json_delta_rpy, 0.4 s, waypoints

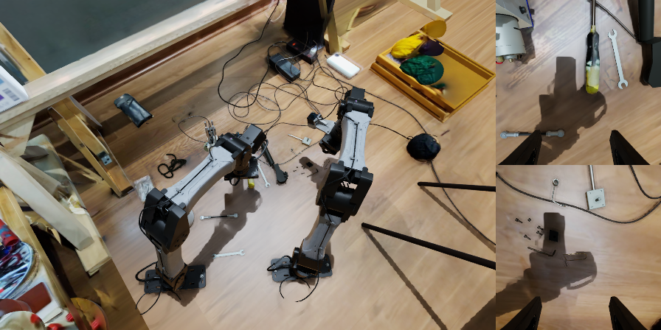R 386 -359 155, 18 1 -98, 71 -69 12, 64. L 302 -36 139, 18 -4 -98, -3 -100 4, 64. Camera -88 -34 954, 46 -3 -89, -8 -100 -1

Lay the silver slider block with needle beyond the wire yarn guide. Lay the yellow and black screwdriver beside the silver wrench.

{"right": {"position": {"x": 2.6, "y": 1.4, "z": -0.6}, "rotation": {"roll": 0.2, "pitch": -1.3, "yaw": -0.7}, "grip": 0.69}, "left": {"position": {"x": -3.6, "y": 16.3, "z": 15.9}, "rotation": {"roll": -0.2, "pitch": -4.8, "yaw": 1.8}}}
